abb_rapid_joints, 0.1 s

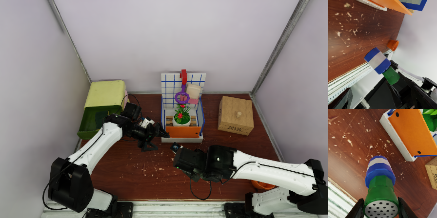R joints 74 82 77 -69 26 17, 149 -50 210, 47 8 -88, 72 -61 32, 46. L joints -19 82 66 -52 53 -42, 239 79 216, -8 -82 -56, 24 -56 79, 85. Camera -117 54 883, 63 2 -78, 1 -100 -1
T_ROB_R: MoveAbsJ [74.2,81.9,77.2,-69.2,26.4,17.0], vmax, fine, tool0;
T_ROB_R: g_MoveTo 45.8;
T_ROB_L: MoveAbsJ [-19.3,82.4,66.2,-52.4,52.8,-41.9], vmax, fine, tool0;
T_ROB_L: g_MoveTo 85.3;

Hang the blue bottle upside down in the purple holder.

T_ROB_R: MoveAbsJ [77.2,82.6,81.5,-62.4,35.8,13.5], vmax, fine, tool0;
T_ROB_R: g_MoveTo 34.2;
T_ROB_L: MoveAbsJ [-20.7,85.4,72.3,-61.0,50.5,-53.8], vmax, fine, tool0;
T_ROB_L: g_MoveTo 86.4;
